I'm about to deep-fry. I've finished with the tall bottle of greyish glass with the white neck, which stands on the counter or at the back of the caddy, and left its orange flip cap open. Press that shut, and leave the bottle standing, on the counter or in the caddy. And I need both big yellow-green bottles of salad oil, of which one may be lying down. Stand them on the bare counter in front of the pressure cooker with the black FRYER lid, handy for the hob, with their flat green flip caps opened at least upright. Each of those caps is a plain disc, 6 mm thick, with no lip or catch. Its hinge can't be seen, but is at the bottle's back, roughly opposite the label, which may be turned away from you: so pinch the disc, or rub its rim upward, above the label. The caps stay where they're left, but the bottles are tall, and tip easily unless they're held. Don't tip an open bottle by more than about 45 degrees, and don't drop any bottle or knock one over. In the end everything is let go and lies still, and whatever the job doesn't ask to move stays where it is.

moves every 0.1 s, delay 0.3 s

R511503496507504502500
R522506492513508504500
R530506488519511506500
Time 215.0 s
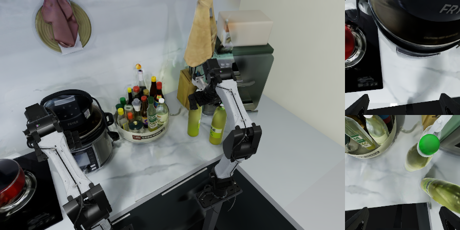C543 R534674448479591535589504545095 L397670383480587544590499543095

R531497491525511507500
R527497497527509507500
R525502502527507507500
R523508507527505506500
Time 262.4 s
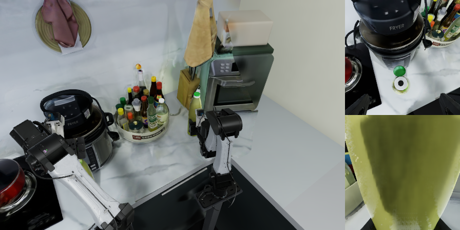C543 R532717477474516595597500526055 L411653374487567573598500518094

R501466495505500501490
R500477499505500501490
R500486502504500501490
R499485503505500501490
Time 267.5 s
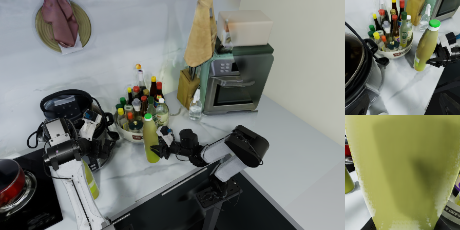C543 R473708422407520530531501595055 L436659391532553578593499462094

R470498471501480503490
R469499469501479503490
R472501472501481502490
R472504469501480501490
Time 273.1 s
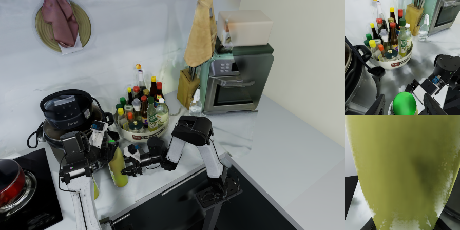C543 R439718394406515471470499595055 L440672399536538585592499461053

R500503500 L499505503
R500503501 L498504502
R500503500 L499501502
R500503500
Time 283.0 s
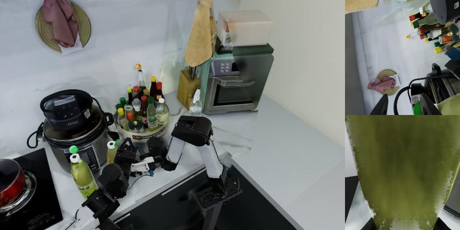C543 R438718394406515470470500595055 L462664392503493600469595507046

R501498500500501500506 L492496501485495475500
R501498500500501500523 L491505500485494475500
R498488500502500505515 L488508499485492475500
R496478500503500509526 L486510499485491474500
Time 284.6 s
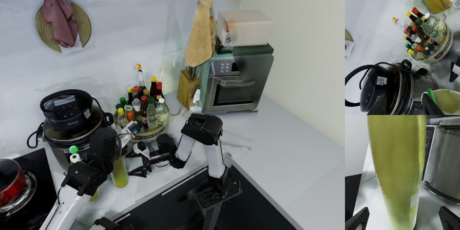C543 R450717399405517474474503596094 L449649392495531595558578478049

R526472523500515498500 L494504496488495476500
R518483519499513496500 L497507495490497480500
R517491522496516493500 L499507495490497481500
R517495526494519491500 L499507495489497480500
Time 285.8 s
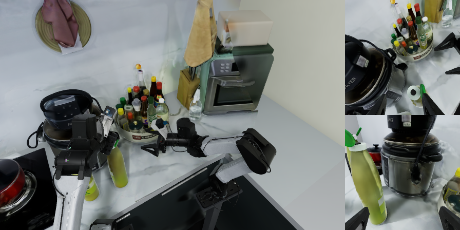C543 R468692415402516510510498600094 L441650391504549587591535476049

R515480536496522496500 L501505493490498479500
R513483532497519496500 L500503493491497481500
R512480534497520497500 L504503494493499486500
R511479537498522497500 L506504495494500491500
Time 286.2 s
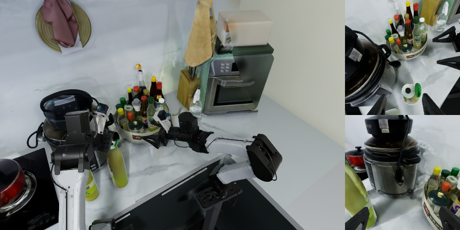C543 R472685424406520528529500596094 L439651391510554583596516478049

R509480534498520498500 L504504495495500494500
R507481539498520498492 L501503496496499496500
R505483542497521498492 L500502496497499497500
R504484540498520498495 L499502497497498497500
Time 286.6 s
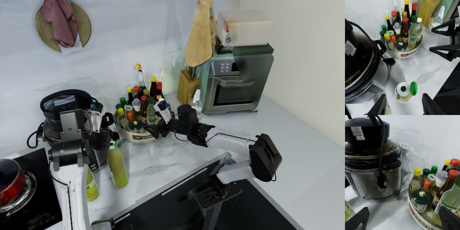C543 R475678434413523545546500589094 L439651391516556581597504478049

R503482542498520499494 L500501498498498498500
R503481543499521499494 L500501498
R501481543499520500500
R500484545499520500494
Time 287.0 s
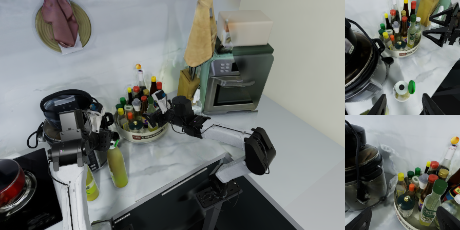C543 R475673445423526558561500580086 L440652390517557580598501478049

R500486546499520500494
R500487545499519500500
R498490545499518500493
R496493546500517500493
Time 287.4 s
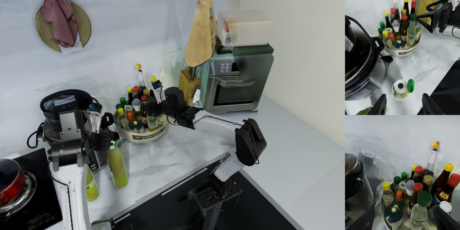C543 R474669457435528570573500568078 L440652389517558580598500479049

R495495546500516500500
R493500546500515500494
R493500546500514501494
R491501547501513502500
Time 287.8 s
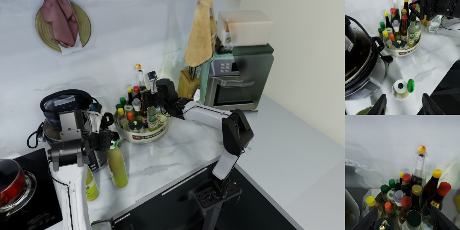C543 R471667471447530579583499556070 L440652389517558580598500479049

R496500534501510502500
R495500534501510502493
R493497537502510502493
R490495543502511502500
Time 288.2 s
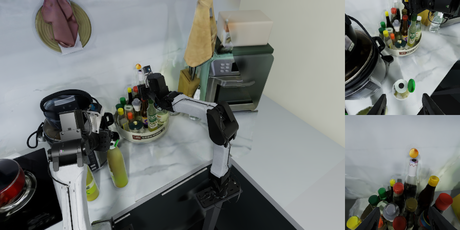C543 R467669484456531584589499546065 L439652389516558580598500480049

R494502534501510501500
R497506529500509500494
R498504525500508500494
R498501525501508501500
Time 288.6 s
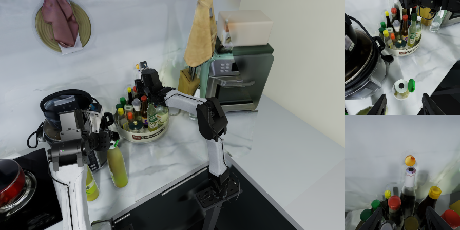C543 R463668495462529588592499540059 L439652389516558580598500480049

R499502523500507501500
R500505519500507500500
R500504517500506500500
R501504515500505500500
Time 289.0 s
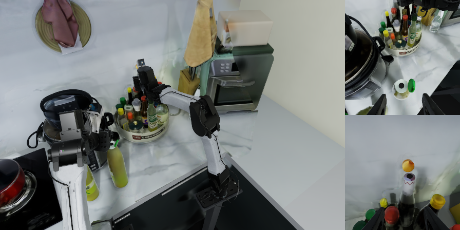C543 R461669502467529590594499535053 L439652389516558580598500480049

R501504514500505500500
R501504515500505500500
R501504515500505500500
R501504512499504500500
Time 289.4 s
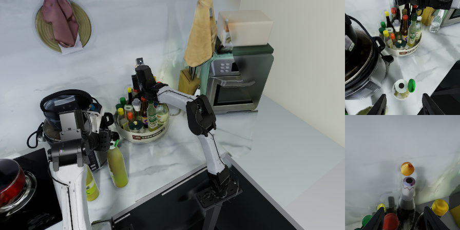C543 R460670505470529591595499532053 L439652389516558580598500480049

R503505509499504500500
R503504507499503500500
R504503506500503500500
R503503506500503500500
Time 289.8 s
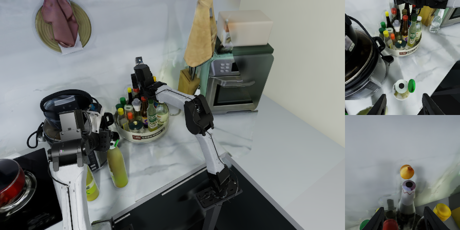C543 R459670508472529591595499530053 L439652389516558580598500480049

R503503506500503501500
R502503506
R502503504
R501501502
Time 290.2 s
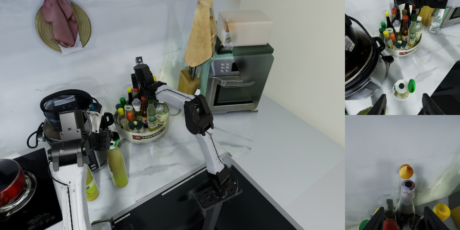C543 R459670508472530591596499529053 L439652389516558580598500480049

hold
R500498500
R499498500
R499498499
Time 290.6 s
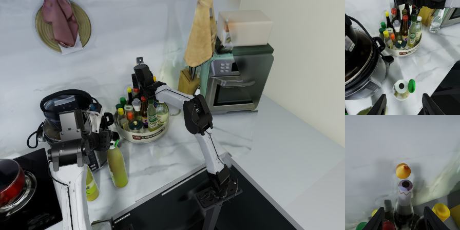C543 R460672510474530592596499527053 L439652389516558580598500480049

R499498499
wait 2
R498503509
R496507518501500500500
R495512525
R495518528501499499500
R494517524501498499495
R493511519502497500495
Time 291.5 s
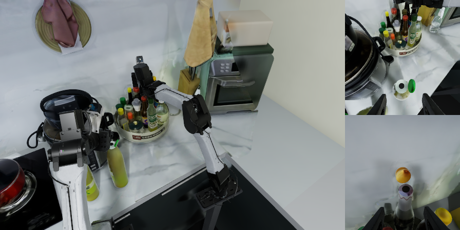C543 R460671513475529593597500526053 L439652389516558580598500480049

R492505515502497500500
R491502513502497500500
R492503513502497500500
R493508513500497499500
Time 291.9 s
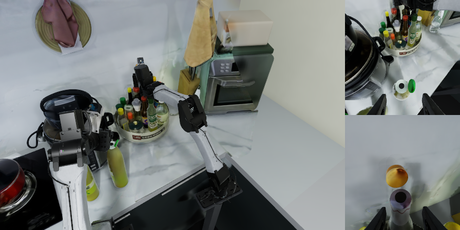C543 R460678521477529593597499524049 L439652389516558580598500480049

R494509509500497499500
R495507505499497499500
R496506501499497498460
R496504500499497498460
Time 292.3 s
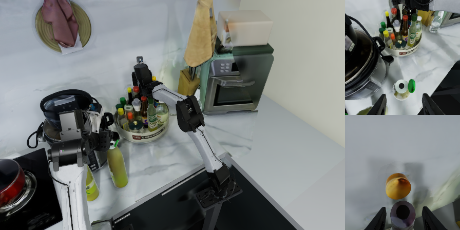C543 R458678525477527593597501524049 L439652389516558580598500480049

R497505500499497498470
R497504500499497498470
R497504500499497499470
R498504500
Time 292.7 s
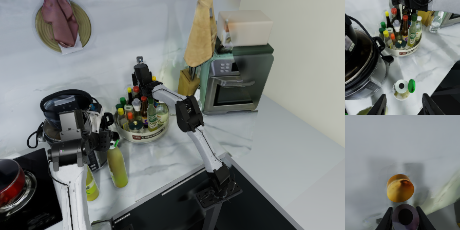C543 R458678525476527593597500525031 L439652389516558580598500480049

R499504501
R499496501
R500487501
R500480501
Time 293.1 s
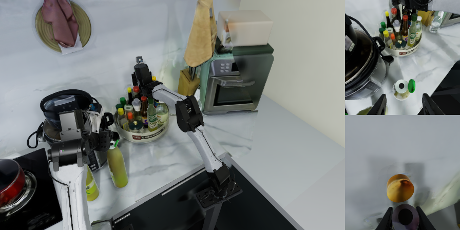C543 R457678525475527593597500526031 L439652389516558580598500480049

R501472499
R502464498
R503456497503501501490
R504457497505502503490
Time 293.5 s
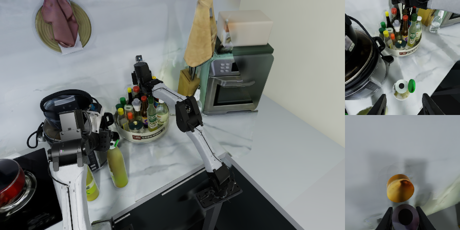C543 R456678527474530592596499528031 L439652389516558580598500480049

R505457496506502504490
R506457496508502506490
R505456497509502506490
R505457497510502507490
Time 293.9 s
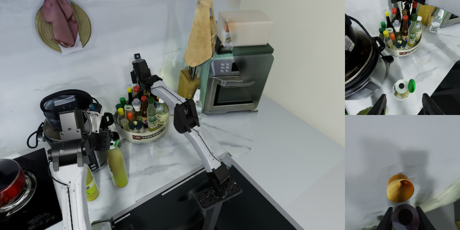C543 R456678527474536590596496529031 L439652389516558580598500480049

R505456497510502507490
R504458498509502507490
R504458498509502507490
R504459497509502507490
R504460498509502506490
R504461498509502506490
R504463498508501506490
R503466497507501506490
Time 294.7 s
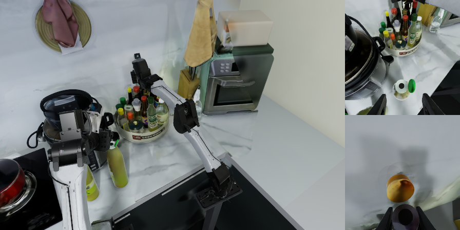C543 R456678527475537589596496529031 L439652389516558580598500480049

R501473498505500505490
R500485499503500503490
hold
R497513501
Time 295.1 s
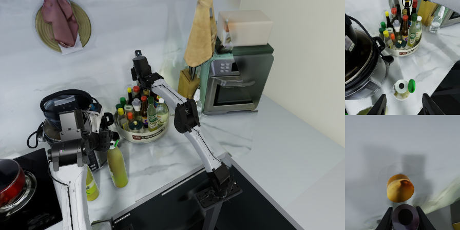C543 R457671527475531592596498527031 L439652389516558580598500480049

R497517502497499498490
R497517502497499498490
R497517502497499498490
R497513501498499498490
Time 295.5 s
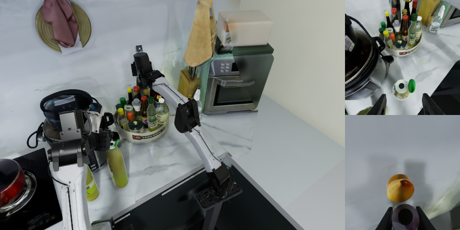C543 R458664526475526593597500526031 L439652389516558580598500480049

R497508501
R498505500
R498503500
R498502500
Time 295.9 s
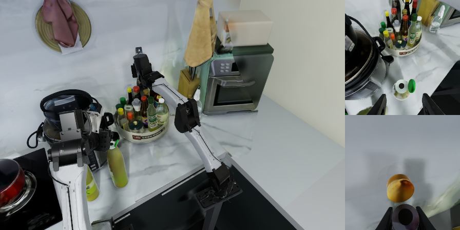C543 R458667527475528593597499526031 L439652389516558580598500480049

hold
R499497500
R500497500
R500497500
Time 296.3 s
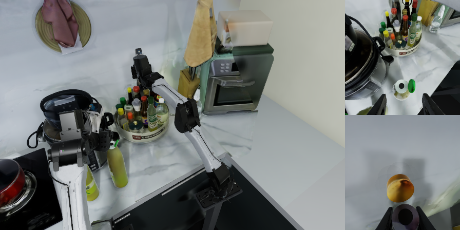C543 R457669527475529592596499526031 L439652389516558580598500480049

R500497499
R500497499
R500497500
R500498500
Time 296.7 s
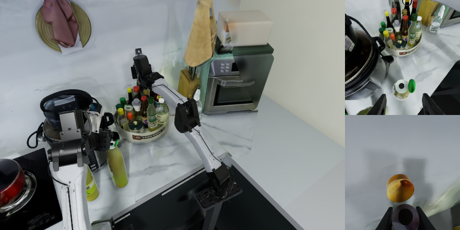C543 R457669527475529592596498527031 L439652389516558580598500480049

R503486497503500503490
R506474495507500505490
R509463492509500507490
R511452489511500508490
R512441487512500509490
R513437485512500509490
R510453488509500507490
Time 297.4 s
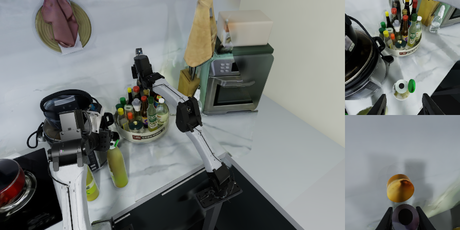C543 R458666526474526593596499527031 L439652389516558580598500480049

R510458488507500505490
R509463488506500504490
R507475491504500503490
R509468488504500504490
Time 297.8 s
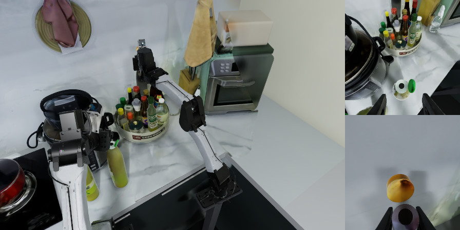C543 R461649522472514595596504528031 L439652389516558580598500480049

R512458484506500505490
R512457483506500505490
R515449480507501506490
R516444478507501506490
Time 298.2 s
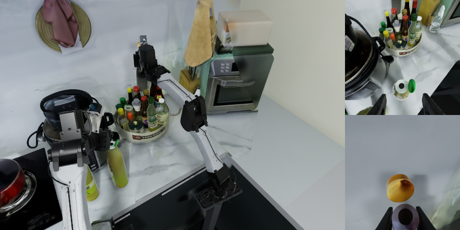C543 R463643520472510595596505528031 L439652389516558580598500480049

R514449479506501505490
R514452476506500505490
R513457473504499504490
R511466474502498502490
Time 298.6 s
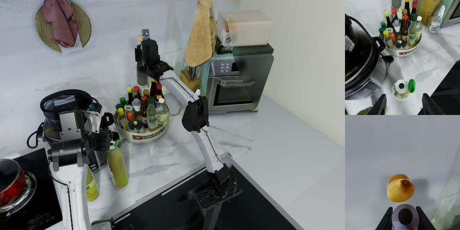C543 R466631517472504596596507528031 L439652389516558580598500480049

R512474468500495501490
R514481462498493499490
R516487457497490498490
R514489455497488498490
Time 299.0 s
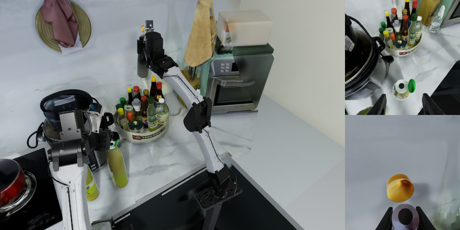C543 R470618510472498596596508528031 L439652389516558580598500480049

R509495456496486498490
R506502459495485497490
R499511473494487497490
R495518474493487495490
